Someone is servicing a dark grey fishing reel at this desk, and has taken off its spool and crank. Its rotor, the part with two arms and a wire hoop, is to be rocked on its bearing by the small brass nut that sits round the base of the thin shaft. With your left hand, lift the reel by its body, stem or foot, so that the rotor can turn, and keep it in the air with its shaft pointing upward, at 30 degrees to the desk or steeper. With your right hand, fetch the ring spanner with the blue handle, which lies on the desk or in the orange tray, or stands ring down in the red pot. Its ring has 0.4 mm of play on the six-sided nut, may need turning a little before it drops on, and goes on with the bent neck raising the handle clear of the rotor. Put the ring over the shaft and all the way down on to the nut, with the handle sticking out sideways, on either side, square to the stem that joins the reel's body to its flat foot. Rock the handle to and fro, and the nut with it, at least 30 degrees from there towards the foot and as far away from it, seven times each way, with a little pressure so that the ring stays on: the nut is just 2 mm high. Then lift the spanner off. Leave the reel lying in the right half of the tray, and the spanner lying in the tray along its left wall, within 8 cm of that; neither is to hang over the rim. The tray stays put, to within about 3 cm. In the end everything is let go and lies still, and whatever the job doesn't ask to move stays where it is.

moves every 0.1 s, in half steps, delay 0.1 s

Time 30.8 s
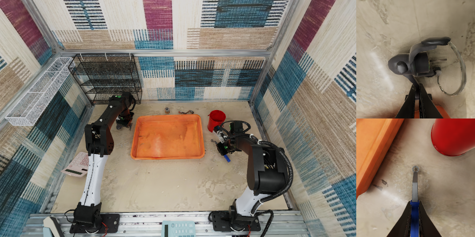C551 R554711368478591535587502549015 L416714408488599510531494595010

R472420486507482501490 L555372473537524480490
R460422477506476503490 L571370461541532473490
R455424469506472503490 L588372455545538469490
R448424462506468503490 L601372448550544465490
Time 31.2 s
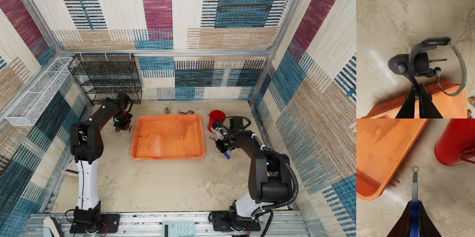C551 R549701367474590536583502555015 L421703397499599516538486591010

R444424455504466504490 L608372441551548461490
R439424453506464506490 L612376437552552459490
R439424450506462506490 L616380432554554458490
R438426449506460506490 L619390427555558456490
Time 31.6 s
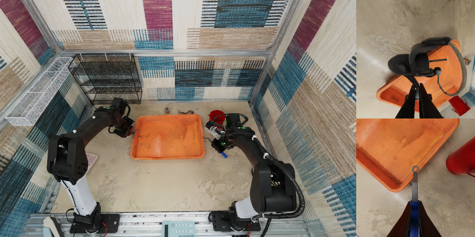C551 R541691361467589532574503567015 L434692381521594528551465579010

R438428449506460506490 L622396421555562453490
R436430448506460506490 L625404418557564452490
R436432445507460507490 L627410415560566449490
R436434442506460508490 L630420413561568448490
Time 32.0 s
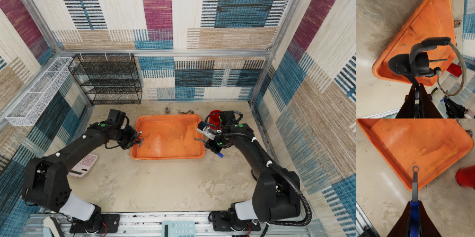C551 R530682355460588526559504580015 L449685363547582533560443557010

R436434442506460508490 L630424410562568446490
R436436445506460508490 L630428413564568445490
R438440443506460508490 L629430411565570444490
R445448448506464508490 L620430417565566444490
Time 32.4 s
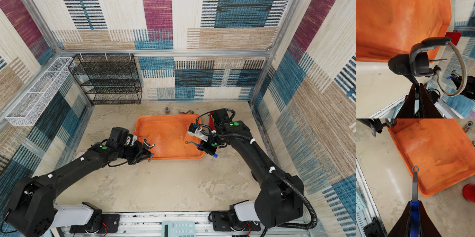C551 R520674348453586518542504591015 L465686344571566525559425529010

R452454449506468508490 L615430420565564444490
R459462456506474508490 L596430435562554446490
R463466460507476507490 L582430449557546449490
R470474467507482507490 L562438475550532456490
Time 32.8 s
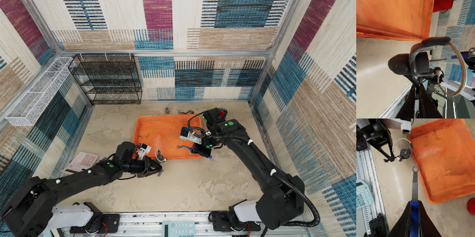C551 R512670341449585510528505596015 L478689328587549511549413502010

R475478474507486507490 L548448489541524465490
R482484482507490507490 L535450499535516470490
R486488486507494507490 L528450503533512473490
R489492489507496507490 L525448503530510476490
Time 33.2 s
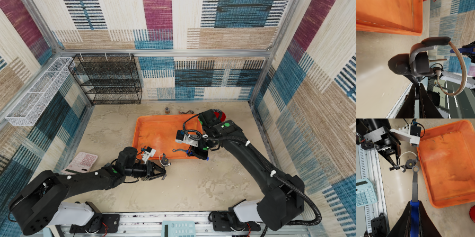C551 R508669338448585507521505598015 L482691325591541508541409492010

R492494491507498507490 L524448501527510479490
R494496492506500506490 L523446503524510482490
R496496493506500506490 L521446501524510482490
R497494494506500506490 L520448500523510483490
